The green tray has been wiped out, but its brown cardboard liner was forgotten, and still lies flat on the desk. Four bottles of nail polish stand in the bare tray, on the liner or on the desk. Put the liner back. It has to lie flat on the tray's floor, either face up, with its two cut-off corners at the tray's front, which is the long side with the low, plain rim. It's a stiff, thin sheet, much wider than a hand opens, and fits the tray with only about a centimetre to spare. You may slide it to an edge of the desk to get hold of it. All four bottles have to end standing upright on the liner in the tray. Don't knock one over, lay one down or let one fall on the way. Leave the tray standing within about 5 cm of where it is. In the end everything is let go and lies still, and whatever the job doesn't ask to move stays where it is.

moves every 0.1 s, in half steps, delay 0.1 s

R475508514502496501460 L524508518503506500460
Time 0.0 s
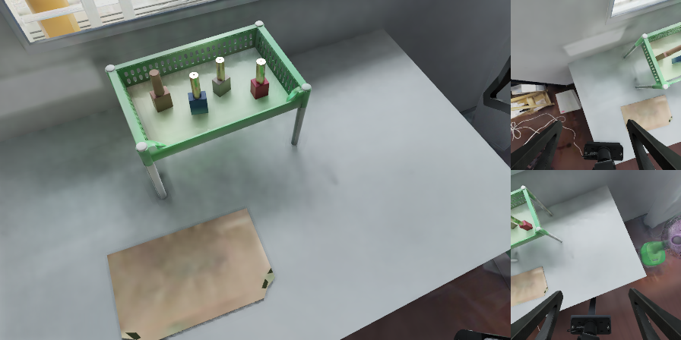C559 R582574321495587550600502506092 L405577309496589546600499510092

R449516527503490500460 L546516535503510500460
R430522540504486501471 L565522549506514499472
R451514538507494500492 L547514543507508500492
R455512546510498500500 L544514548510506500495
R450514550511498498500 L546514555510506500500
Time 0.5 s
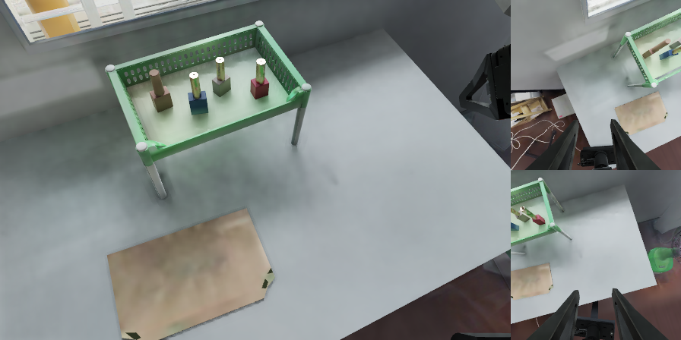C559 R571578324489587548599504517047 L415580314502588547600498500046

R433518555511494498500 L563520563510510500500
R451514548510496500500 L546514552508506499500
R454512551512498501500 L546514552510506500500
R449512554512498501500 L548512556510506500500
R434516558512494501500 L563518563512510501500
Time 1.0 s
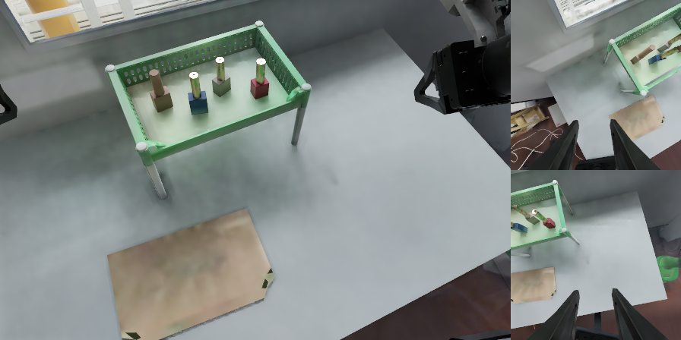C559 R559582330485586550597503524047 L425584322506587549600498492046

R448514549510496500500 L550516553510508500500
R450514550510496500500 L547514553510508500500
R446512552512496501500 L551512556511508498500
R429516557512492501500 L565516564511512498500
R445512549512496501500 L553512553511508498500
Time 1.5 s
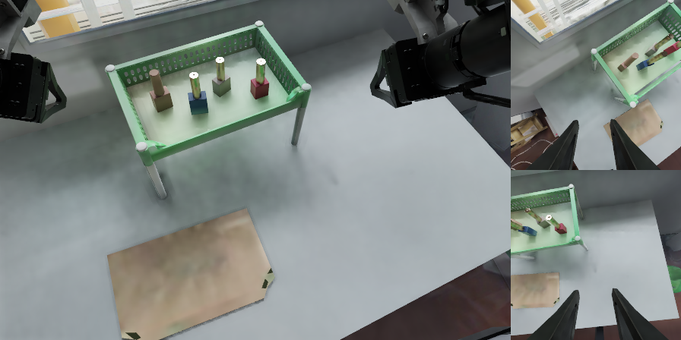C559 R547586336480584550595503532047 L437588330510586550599498483046

R447510550513496502500 L553508555513508500500
R442506554516496502500 L557504558514508498500
R428512559513492502500 L568510566514512498500
R441510551512494501500 L555504557514510498500
R442504554513494502500 L555494559517510498500
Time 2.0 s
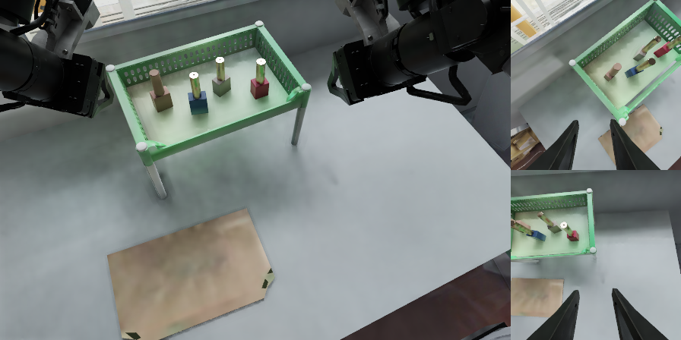C559 R534592343476584549592503540046 L448595338515585550597498474046

R437490557518494503500 L562486564520510497500
R426488562519492504500 L570488570518512496500
R436490555516494505500 L560490560517512498500
R448492549516494505500 L535486544514506498500
R455486546516496505500 L517476528512502497500
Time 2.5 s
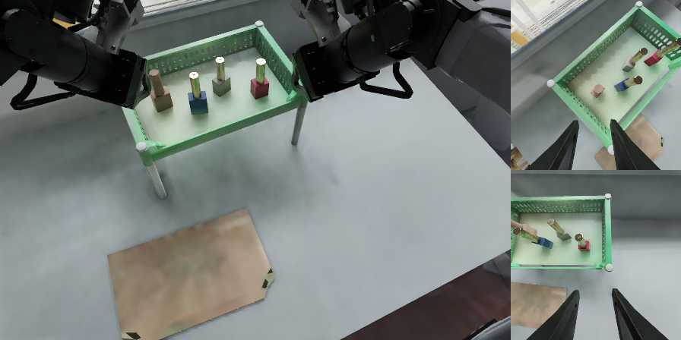C559 R523597349472583549589502546046 L459599346519584551595498468046

R455484546516496505500 L510470523512502497500
R456484542515496504500 L510472520512502497500
R464486538513496502500 L510476520511502498500
R470484533513496502500 L510478517511502498500
R473482532513498502500 L508480516508502499500
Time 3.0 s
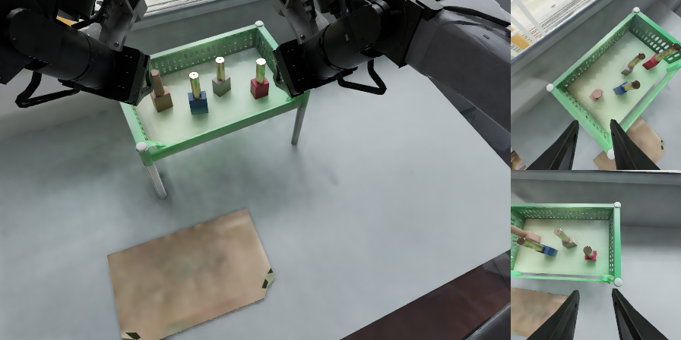C559 R517599353470581550587502549046 L459598348520582553595498467046

R473482529513496502500 L507488510
R471484531513496502500 L504496505
R473486529512496501500
R477484528512496501500 L500506500
R482482524512498501500 L498506499
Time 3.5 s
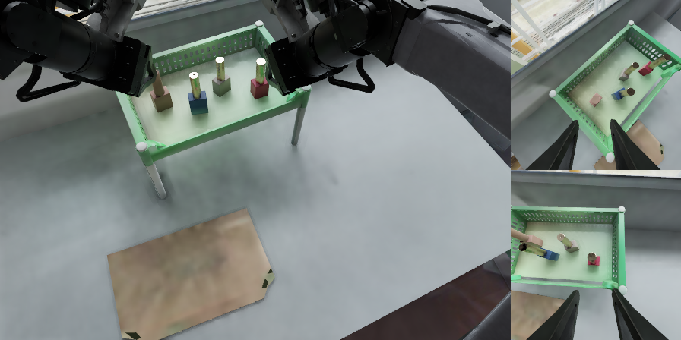C559 R514599355469581550586502550046 L461595350521580556594499467046

R486480522510498503500 L498504499
R487480520510498503500
R487480520510498503500
R487482520510498503500
R490484517509498502500
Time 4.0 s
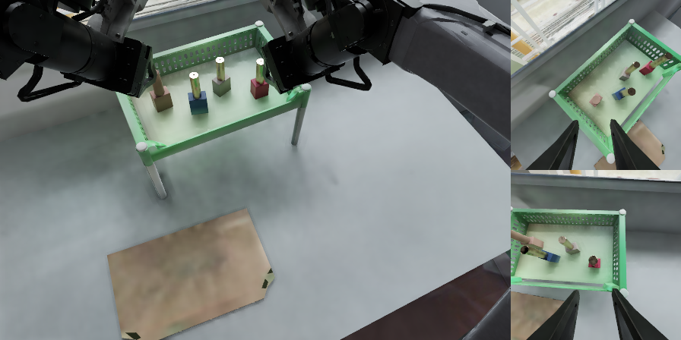C559 R513599356468580551586502551046 L460595350521580556594499466046

R493490512506498499500
R496496505
hold
hold
R503502500
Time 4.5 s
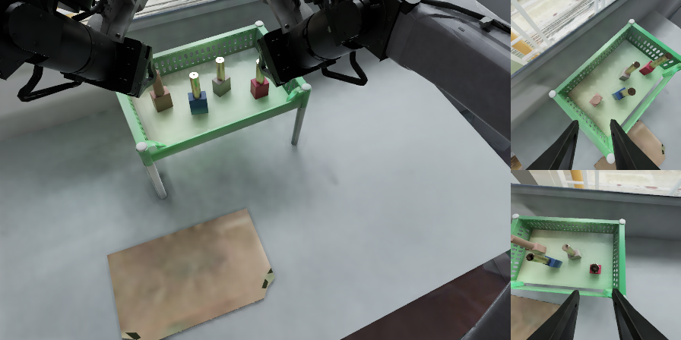C559 R511597358467578553585501552046 L460595350521580556594499466046

hold
hold
hold
R490522513 L504522511
R482536524 L510540520
R477546530 L512552527
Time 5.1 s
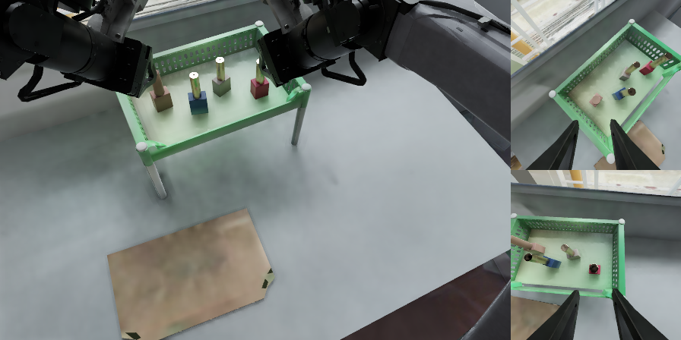C559 R511598358468578553586500552046 L461596350521580556594499466046

R482530524 L512548521
R484516521 L510542520
R486506522506502505500 L510532520
R486508522505502504500 L509530522
R486514519 L507534518
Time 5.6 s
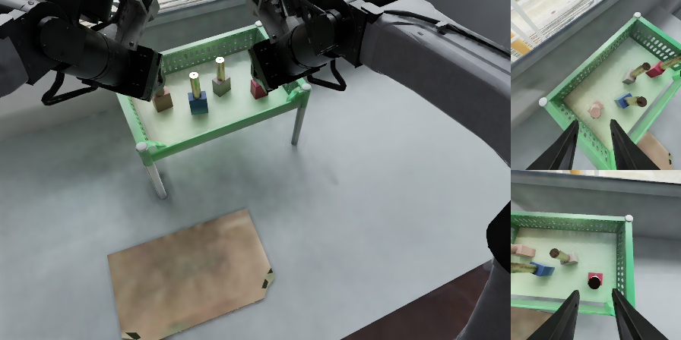C559 R508605362468579553586500552046 L462602354520581556594499466046

R488514516 L506532515
R490506513 L504528511
R490502513 L504526511
R492502514 L504528511
R491506516 L506530512
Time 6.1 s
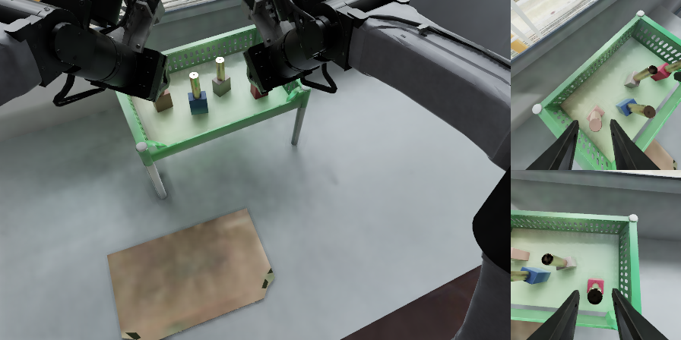C559 R507608364468579553586500552046 L463605357521580556594499466046

R493506512 L504528508
R494502508 L502522504
R496498505 L502518501
R496494505 L502516501
R498496503 L501516498
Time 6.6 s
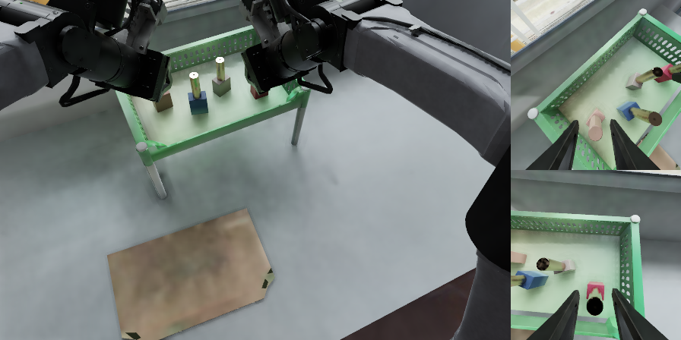C559 R506610366468579553586500552046 L464607358521580556594499466046

R498496503 L501516498
R498496503 L501514498
L502508501
L502504501
hold
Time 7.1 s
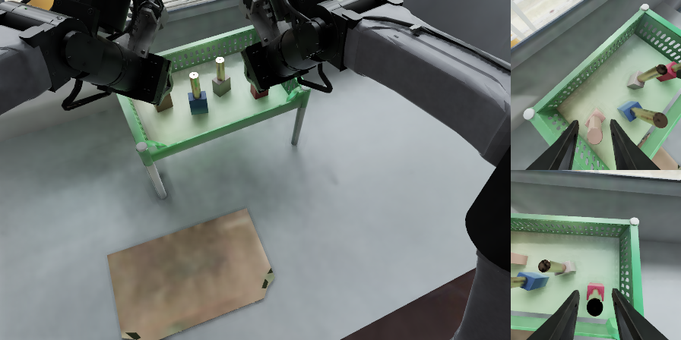C559 R506609366468578553586500552046 L464608358521580556594500466046

hold
hold
hold
R500502500499500502461 L500500500500498500461
R500502500500500500461 L500500500500498500461
R500500500500500500480 L500500500500498500481
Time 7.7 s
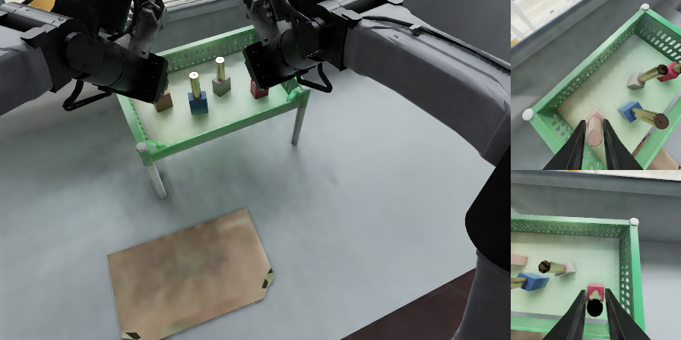C559 R506609366468578554586500551022 L464609358520580556594500466021

R500500500500500500492 L500500500498500499491
R501500498500500500492 L500500500498500499491
R500500500500500500492 L500500500498500499491
R509456502 L500458500498498499490
R516412505 L500414500498496499490
R540380510 L472392487500494500490
R562376507 L445386471503490500490
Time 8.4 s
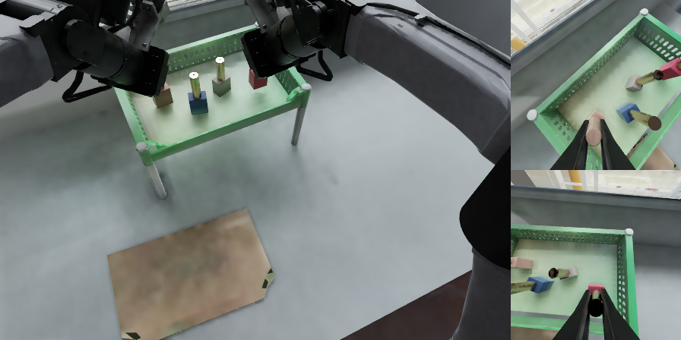C559 R505601369467576556586500551016 L464604359520580556594499467017

R591430506489500494490 L417426450497490500490
R603486503483498490490 L401440442499490502490
R600524498477494488490 L398440446503490500490
R588540499480492490490 L408464443503494500490
R581536506486490495490 L421484445503498500490
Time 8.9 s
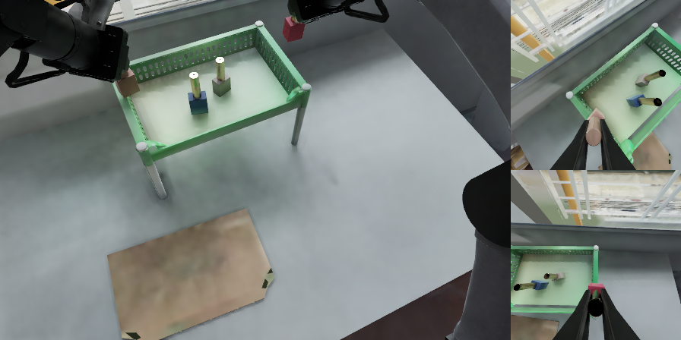C559 R521585375469574559589500546016 L451596354514581557597500476017

R578534506491488496490 L426500449503500500490
R560558500492488497490 L442510464507502498490
R541572496494488498490 L458512479514502495490
R525576494499488502490 L471516488518502496490
R514550495509490504490 L480522497518502496490
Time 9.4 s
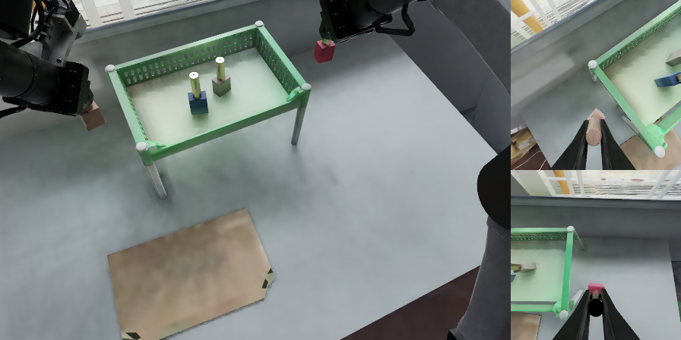C559 R535601378473582550589501546016 L437606345510585551598500482017

R512528504518492506490 L484524505521502496490
R511516508522492507490 L487524510522500497490
R506486509522492507490 L490498513522502497490
R507492510522494507490 L492496517524500495490
R508502509520494507490 L490502520524498495490
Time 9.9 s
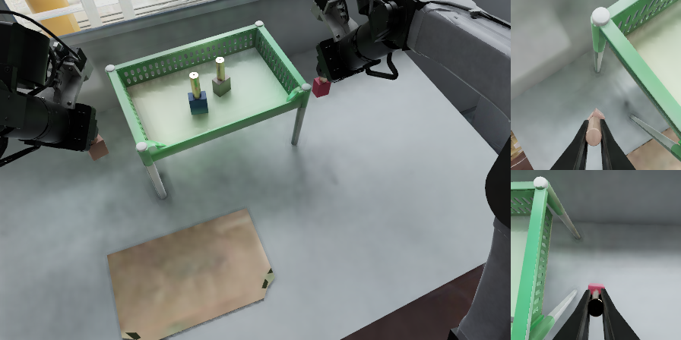C559 R537619377472583549588502547016 L435622342509586550599500483017

R512528504516494505490 L485526514521496496490
R510512503514494505490 L485510514518496496490
R508516506514494505490 L486510519520496497490
R508528509514494505490 L485516524520494497490
R511550506510494503490 L484534518514494498490
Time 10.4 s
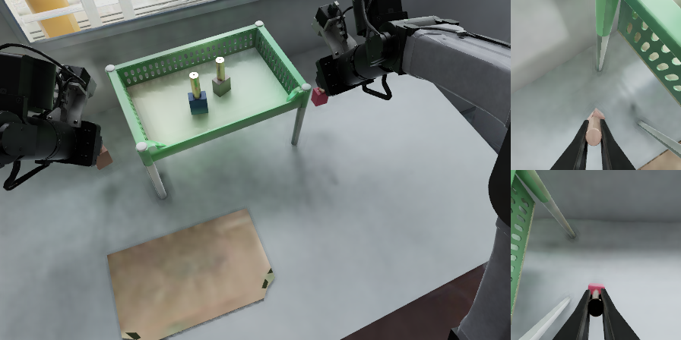C559 R538628378472580552589501546016 L434630341509584554599500484017

R513566502508494503490 L482548514511492498490
R511570506506494502490 L482544517511492498490
R509562504503494502490 L481528518514492498490
R500500500500500500490 L500500500500500500490
R500500500 L500500500500500500490
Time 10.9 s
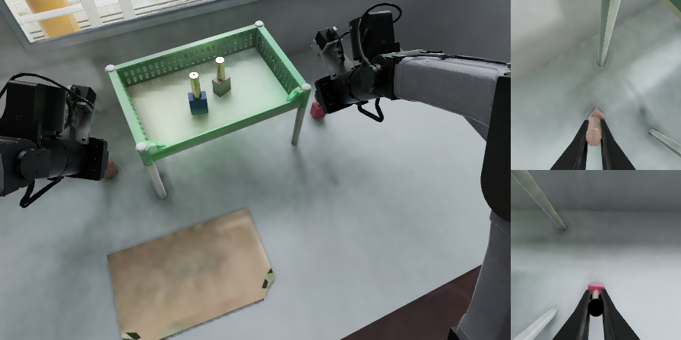C559 R540639379472579554589501546016 L434639342509582556599499486017

R501492498 L499500492
R504494498 L496500492
R504494498 L496500492
R504498498 L496500492
R504500498 L496500492
L496500492
R502500497 L496500492
R502500497500500500531 L496500492494500501529
R504500495500500500531 L498500493494500501529
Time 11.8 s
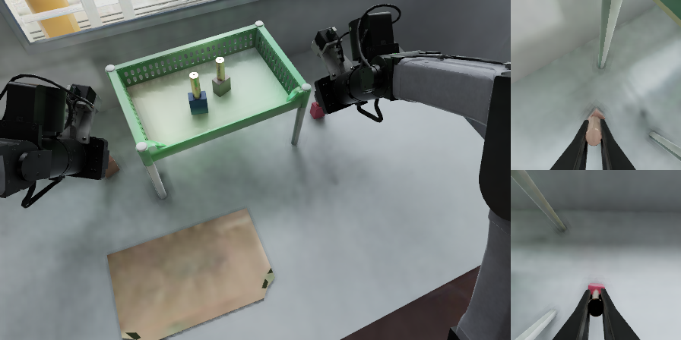C559 R539639380472579554589500546019 L434640342509582557599499486020

R504502495498500499522 L498500496497500500521
R502502494 L500492507
R503504492 L500486513507500500500
R503504492 L502486514507500500500
R511466476497498500500 L502450494507502500500
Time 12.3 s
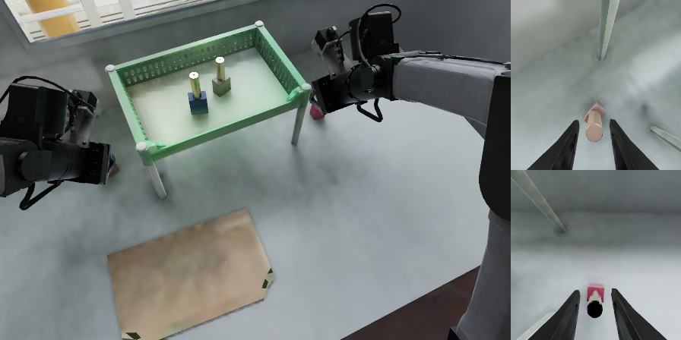C559 R539639380472579555589500546045 L433641340508584553599499486044

R518428456 L501412473506504499500
R521384453502494501500 L509376469506510499500
R519344462505490504500 L518352476506516499500
R509334472508486503500 L529360485503520500500
R498340476505482504500 L536380479494524501500
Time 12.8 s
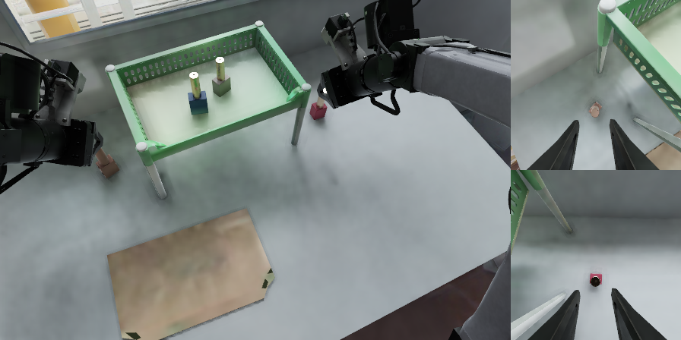C559 R542626375471578556589500546045 L433620340509580559599500485044

R470364450502480504500 L558400476490528500500
R449384424499480504500 L573404480490530500500
R437416407499480504500 L588436486488528499500
R426434406501482506500 L592472492487526500500
R431454413499486504500 L589508495484522501500
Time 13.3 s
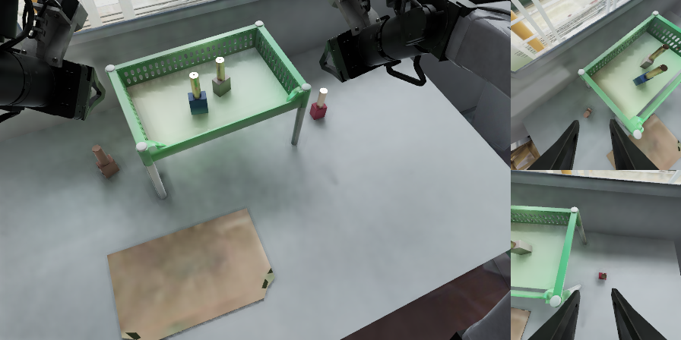C559 R536604369465575557584499554045 L445595342516578561596501472044

R440470414498490503500 L587518498484518501500
R446472422498494503500 L585508507490514500500
R453472427499496502500 L580500513496510499500
R470470447 L557502508496506499500
R491476466 L545506507496504499500
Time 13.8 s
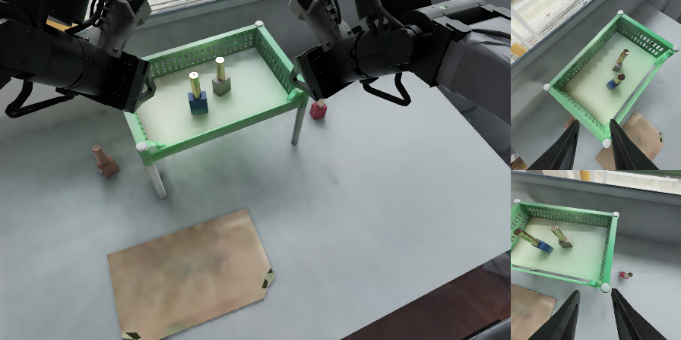C559 R522600355458573553579501562045 L463595344524581554591500459044

R506484479 L535506507
R510490483 L538506509497502500500
R512490484 L536508505
R509490484 L529508505496502502500
R509488484 L523508502
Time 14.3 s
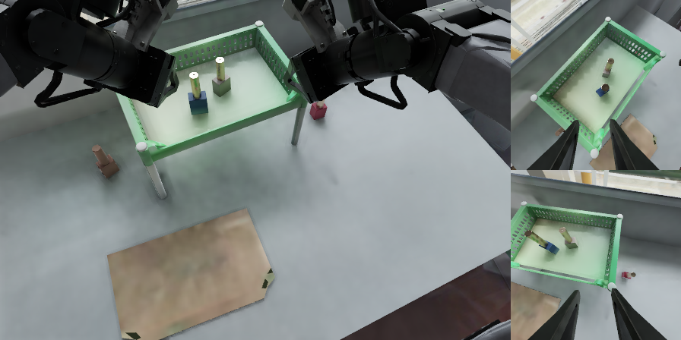C559 R520599353458573554579500561045 L470594345526581553590499457044

R508488486 L521508506497502500500
R506490489 L520510503
R504496495 L522510501
L523510502
R500506500 L516510502
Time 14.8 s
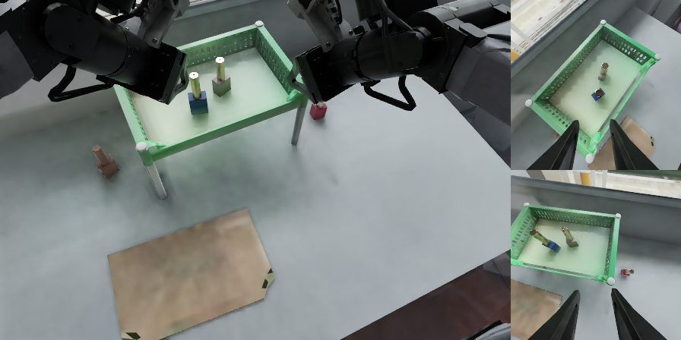C559 R522597351459573554580501560045 L474594346527581553590499456044

R499504502 L509510502
R499504502 L504510501
R498502503 L503510500
L504510501
L503512500
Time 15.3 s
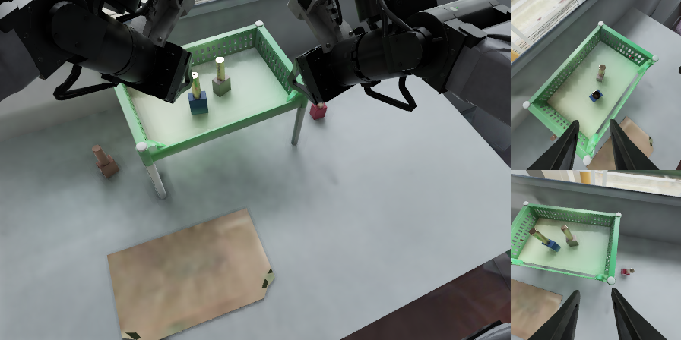C559 R522597351459574554580501560045 L475594346527581552590499455044

L503510500
L504506498
L504504498
hold
hold
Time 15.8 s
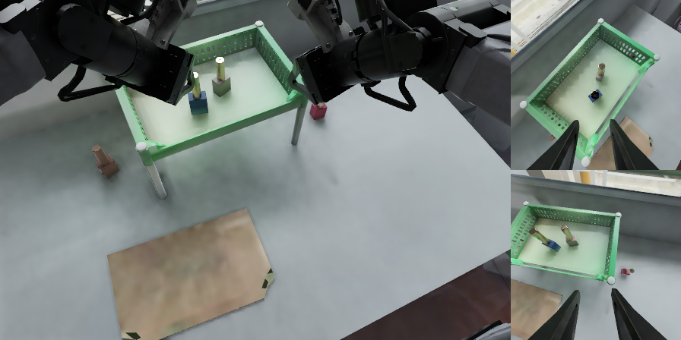C559 R522597351459574554580501560045 L475595346526581552590499456044

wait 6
L505520516
L513536530
L515546539
L515530536
L515514536508502496500
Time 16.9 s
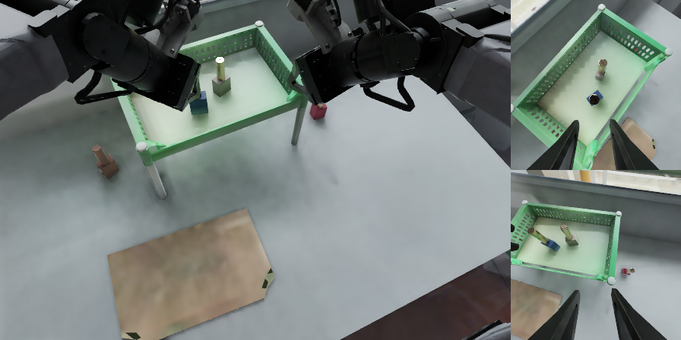C559 R522598351459574553580501560045 L477602348524584548590499456044

L513506535511502496500
L513508535511502496500
L513508532510502497500
L511506528508502496500
L509500524508502496500
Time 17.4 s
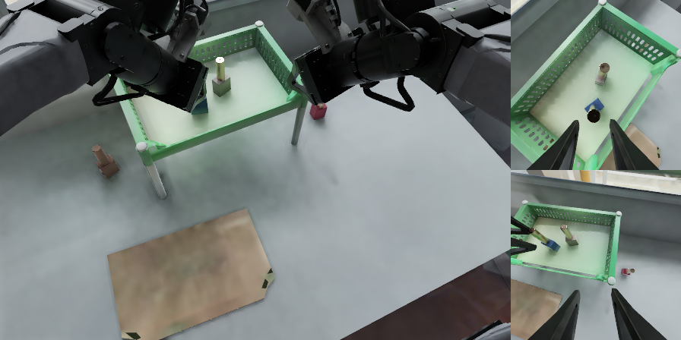C559 R522598351459574553580501560045 L478606352525584548590499456044

L509500524508502496500
L509498524511502496500
L509500527511502496500
L509500524508500496500
L506500519507500498500
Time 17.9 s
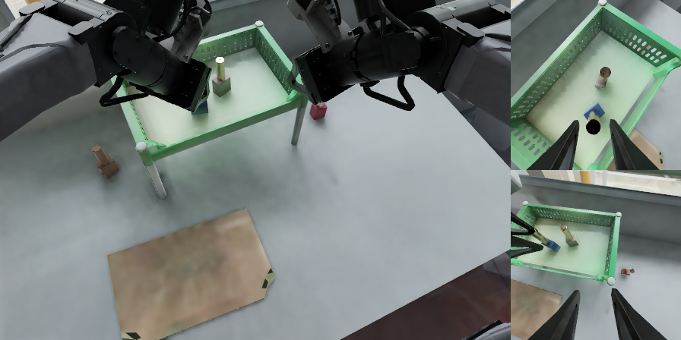C559 R522597352459574554580501560045 L479608354525583549590499456044

L504500515507502498500
L504492515508502496500
L504490515508502496500
L503490512507502498500
L504492511507502498500
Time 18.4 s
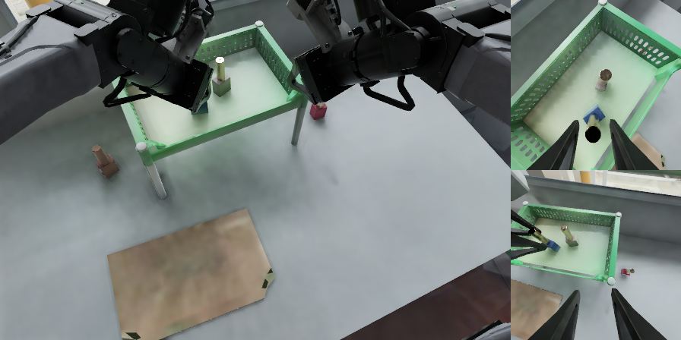C559 R522597352459574554580501560045 L480609355525583550590499456044

L502496507
L502498504
hold
L498504496
L498504496
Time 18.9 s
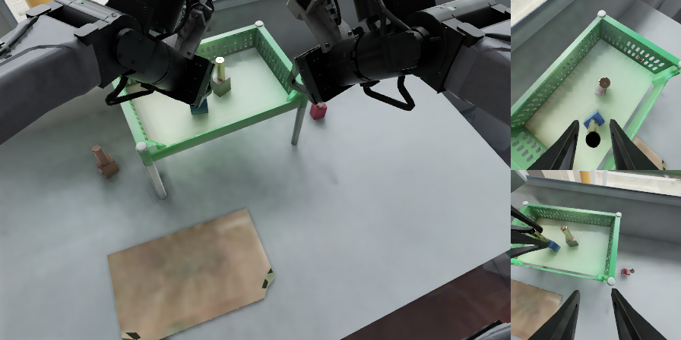C559 R522597352459574554580501560045 L481608356527581552589499455044

L498504496
L498500496
L498500496
hold
hold
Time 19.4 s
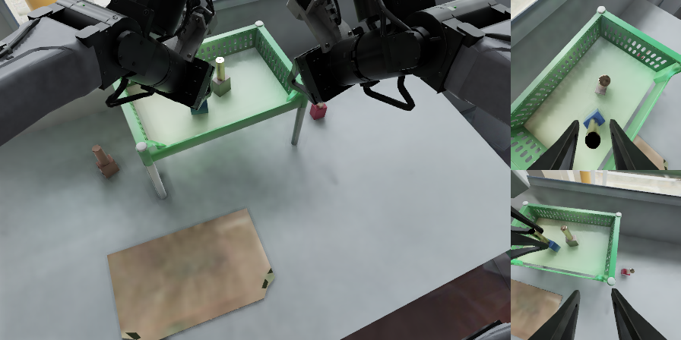C559 R522597352459574554580501560045 L480608356526582552589500455044

hold
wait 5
L498498499500498500462
L498498499500500500462
L498498499498500499481
L501498498498500499494
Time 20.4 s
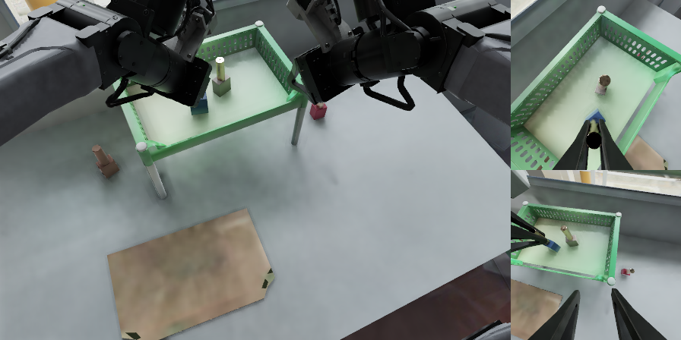C559 R522597352459574554580501560045 L480608356526582552589500455014

L498498499500500500494
L498498499500498500494
L487470498500500500490
L475444494
L468428493
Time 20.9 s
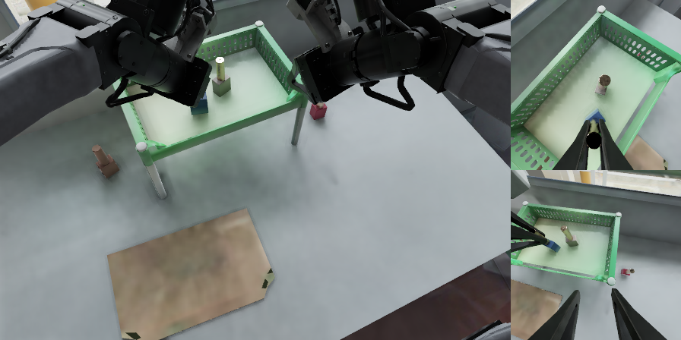C559 R522597352459574554580501560045 L480608356526582551589500455014

L450414493504504498490
L438412486505508496490
L436420482504510495490
R475502506 L436422482504512495490
R448502513 L439426481504514495490
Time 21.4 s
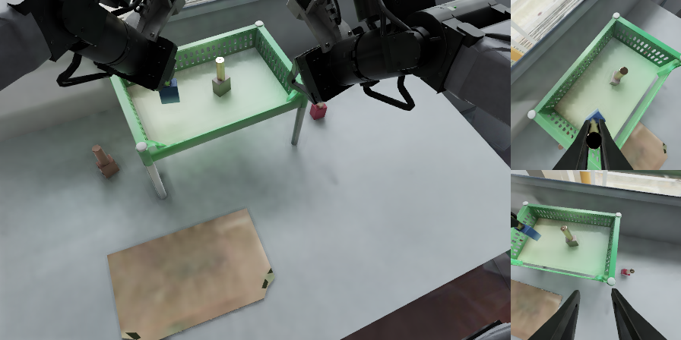C559 R521597352459574554580501560045 L468598354524583550590501455014

R432504517 L443434479504514495490
R431506518 L440432477505514496490
R437504520 L442430477506514495490
R444502521 L448430479506514495490
R466504512 L468442483506514495490
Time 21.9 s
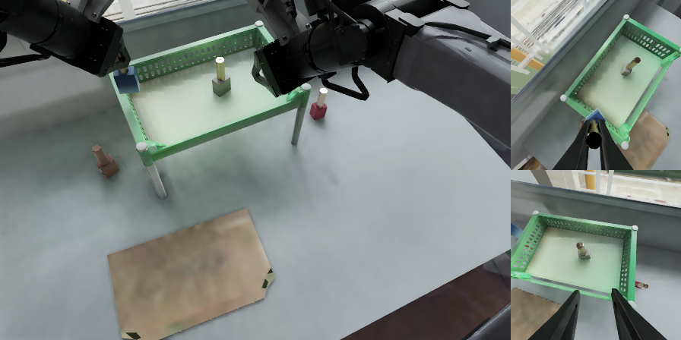C559 R506597355457573554578500562045 L454590352526583549588500453014

R477510508497506498500 L476450485505514494490
R481510506497506498500 L482456484504512495490
R477510508 L479456484504510495490
R479512504 L480458487505510494490
R486514502495502496500 L486462489505510494490
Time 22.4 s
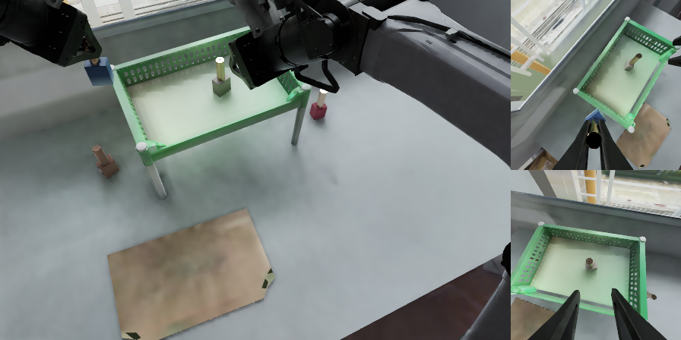C559 R499596358457571555579500561045 L446585350528583549587500450014

R492514501494502495500 L490464490505508494490
R494516498494502495500 L494462491506508495490
R492518497494502495500 L494464491506508495490
R495522494492502494500 L492464491506508495490
R496520495492502494500 L493464492506506495490
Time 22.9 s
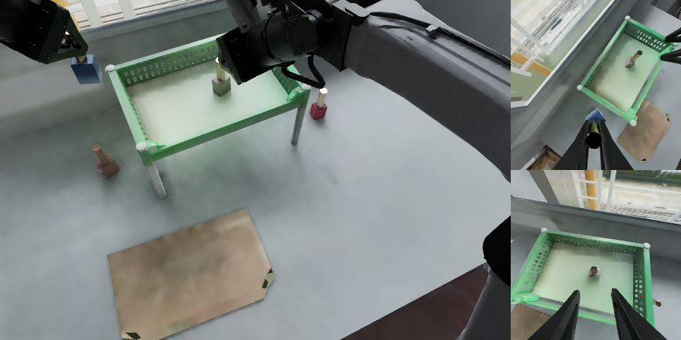C559 R495596360456570556579500561045 L443583349529583548586500448014

R502518494492502494500 L499466494506506495490
R509520492492502494500 L506470495505506494490
R511522488490502493500 L508472496505506494490
R511522488490502493500 L507474498505504494490
R511522488490502493500 L507476498505504494490
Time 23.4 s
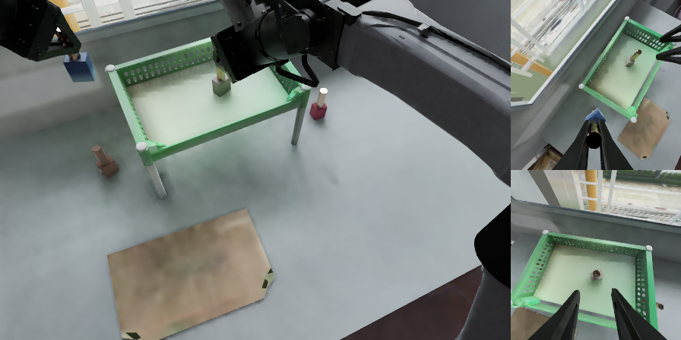C559 R493596360456570556579501561045 L442582349529583548585500447014

R510520490492502494500 L506482499504504495490
R508514493495500496500 L503488500
R505508496 L501494498
R501506498
R501506498
